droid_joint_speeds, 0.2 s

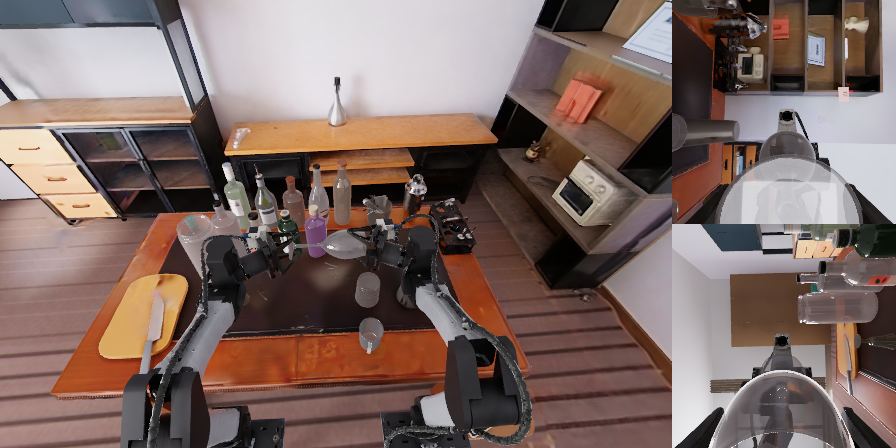R joints 3 83 53 28 -62 90, 375 -64 314, 43 90 -1, -2 0 -100, 74. L joints 0 77 51 23 59 -88, 367 85 317, 51 -86 -3, 2 -2 100, 70. Camera -102 -6 872, 70 -3 -72, -4 -100 0

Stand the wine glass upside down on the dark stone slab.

[0.00, 0.00, 0.00, 0.00, 0.00, 0.00, 0.65, 0.00, 0.00, 0.00, 0.00, 0.00, 0.00, 0.68]
